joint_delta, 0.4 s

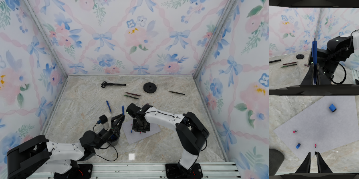R joints 48 101 67 -52 2 53, 221 -67 52, 7 4 -100, -9 -99 -4, 17. L joints -58 73 11 75 -13 -8, 215 36 243, 70 -68 23, -72 -67 19, 9. Camera -126 -18 888, 63 -1 -78, -1 -100 1

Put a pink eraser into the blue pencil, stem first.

R490549529471483518501 L500500500501500500491
